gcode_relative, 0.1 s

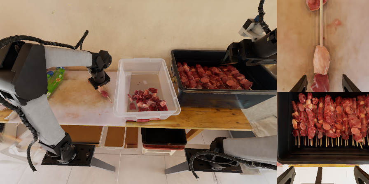R 278 -357 309, 46 1 -89, -1 -100 -1, 93. L 370 249 61, 24 24 -94, 71 -70 0, 55. Camera -75 -7 562, 62 3 -78, 4 -100 -1

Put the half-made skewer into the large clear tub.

T2 G91 G1 X-1.1 Y0.1 Z-0.7 A0.0 B0.0 C0.0 S56.1
